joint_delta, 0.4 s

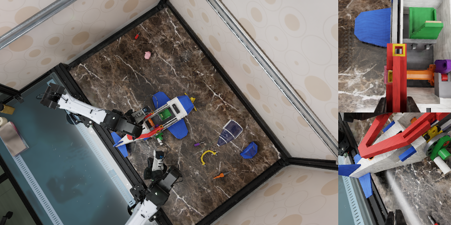R joints 15 56 43 -56 -43 -25, 156 -144 173, 5 74 -68, 75 -48 -46, 3. L joints -59 90 64 -45 -24 -51, 241 50 136, 51 -4 -86, -6 -100 1, 21. Camera 262 -157 1346, 9 12 -99, 81 -59 0

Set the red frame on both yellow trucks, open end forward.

R500500500500500500499 L498510498504500500479
